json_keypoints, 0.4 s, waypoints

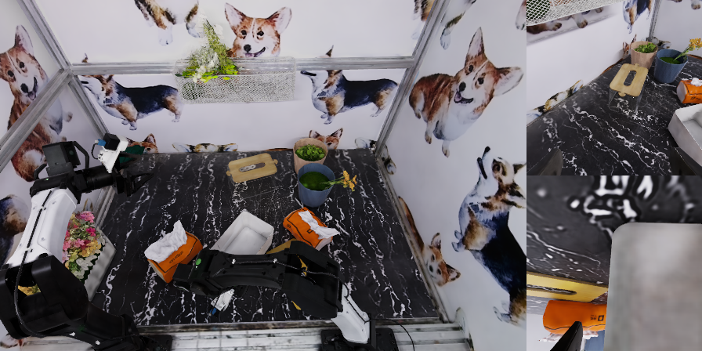R 186 8 79, 48 -32 -81, 56 83 1, 50. L 403 281 311, 60 -73 -32, -77 -64 1, 84. Camera -128 -48 882, 65 -1 -76, -3 -100 -1
{"right": {"points": [127.9, 46.2, 177.1, 166.2, -21.4, 79.1, 205.6, 36.9, 79.5]}, "left": {"points": [330.3, 368.8, 350.2, 362.6, 248.0, 311.8, 442.8, 314.6, 311.2]}}

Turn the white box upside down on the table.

{"right": {"points": [126.8, 46.3, 185.3, 162.9, -22.6, 87.4, 204.1, 34.1, 87.8]}, "left": {"points": [330.3, 368.8, 350.2, 362.5, 247.8, 311.8, 443.0, 314.8, 311.1]}}
